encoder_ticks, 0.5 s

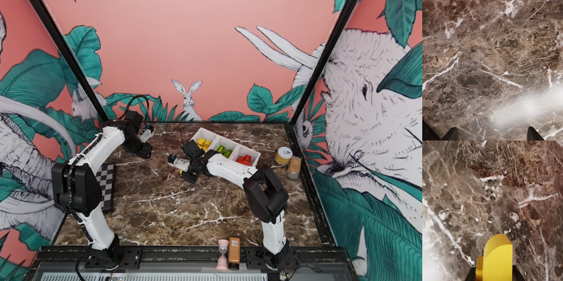R joints 44 111 83 -33 -10 -24, 319 48 101, 21 46 -86, 94 -34 5, 24. L joints -8 106 94 -65 0 14, 398 245 151, 22 -4 -98, -38 -92 -5, 54. Camera -118 -61 887, 63 -1 -77, 0 -100 1
2551,3309,2989,1672,1932,1770,24,1954,3256,3117,1314,2048,2212,54

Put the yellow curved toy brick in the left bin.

2452,3418,3232,1493,1914,1728,0,1954,3256,3117,1314,2048,2212,54
